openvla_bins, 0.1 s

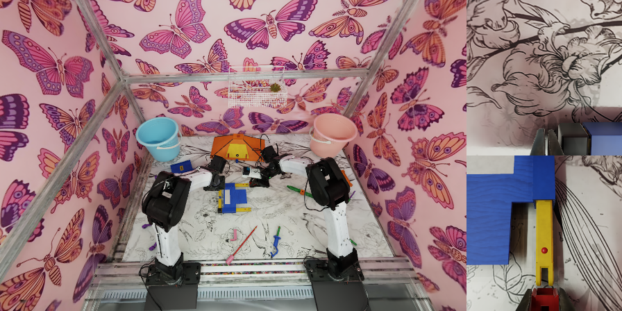R 93 145 980, -59 52 61, -4 -78 63, 20. L -88 153 978, 1 30 96, 100 -4 0, 2. Camera 872, -2 -63 -78

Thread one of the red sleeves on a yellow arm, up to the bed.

128 128 128 128 128 128 39 128 128 128 128 128 128 7
